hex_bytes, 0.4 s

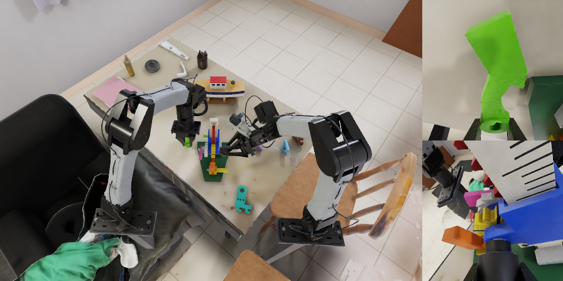R 56 768 436, -89 42 -19, 3 46 89, 36. L -95 818 493, 0 96 -27, 100 -2 -8, 25. Camera 857, 0 85 53, 100 1 0

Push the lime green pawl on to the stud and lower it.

800800800800800800FFF8F088F6F45F6992A55FF4
